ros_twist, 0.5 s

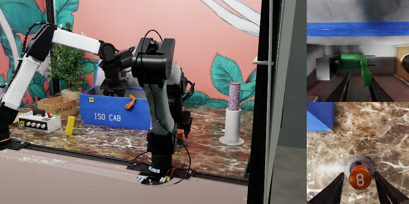R 234 -279 38, 42 4 -91, 11 -99 0, 67. L 377 26 96, 38 4 -92, 7 -100 -1, 40. Camera -973 -642 518, 90 34 -27, 35 -94 0

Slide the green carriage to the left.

right_twist: {linear: {x: 0.000, y: 0.000, z: 0.000}, angular: {x: 0.00, y: 0.00, z: 0.00}}
right_gripper: {position: 0.068}
left_twist: {linear: {x: -0.002, y: 0.042, z: 0.001}, angular: {x: 0.01, y: 0.00, z: -0.01}}
left_gripper: {position: 0.040}
